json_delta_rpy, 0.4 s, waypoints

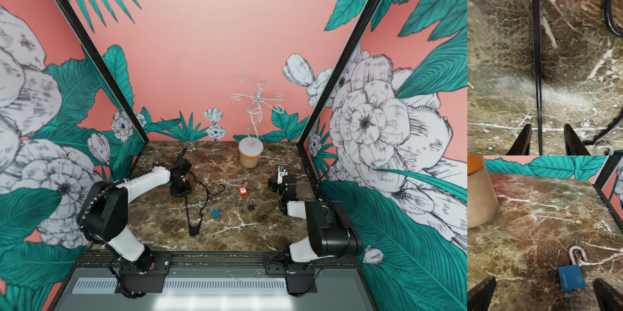R 383 -325 69, 86 -11 -49, -8 -99 9, 97. L 296 190 47, 3 -4 -100, 31 -95 5, 33. Camera -52 -61 799, 64 -1 -77, 0 -100 1

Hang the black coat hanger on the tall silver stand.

{"right": {"position": {"x": 0.0, "y": 0.0, "z": 0.1}}, "left": {"position": {"x": 7.9, "y": 6.5, "z": -7.6}, "rotation": {"roll": 2.0, "pitch": 0.6, "yaw": -0.6}, "grip": 0.36}}
